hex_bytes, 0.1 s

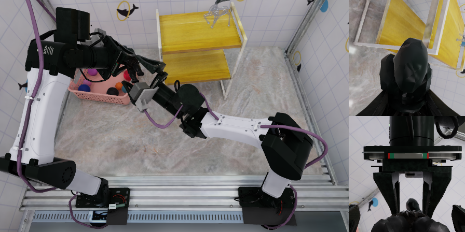R -141 462 411, -78 -36 52, 57 -76 32, 93. L -155 464 459, 54 64 54, 59 -75 30, 35. Camera 845, -4 87 49, 100 4 0

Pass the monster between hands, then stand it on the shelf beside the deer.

80080080080080080009E7FB80380A800800800FFF
